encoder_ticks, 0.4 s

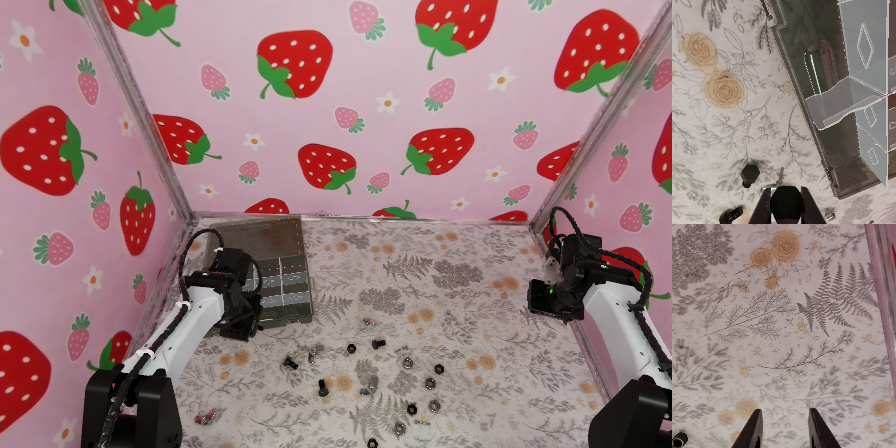R joints -13 94 81 -58 1 0, 357 -394 161, 32 -8 -95, -25 -97 0, 32. L joints -5 92 68 -57 6 -84, 314 258 110, 18 -12 -98, 96 -18 20, 20. Camera -55 53 890, 67 2 -75, 3 -100 0
1897,3117,2970,1387,2054,2050,32,1990,3089,2825,1405,2115,1089,20

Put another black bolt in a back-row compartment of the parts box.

1897,3117,2970,1387,2054,2050,31,2138,3347,3179,1301,2092,1062,0
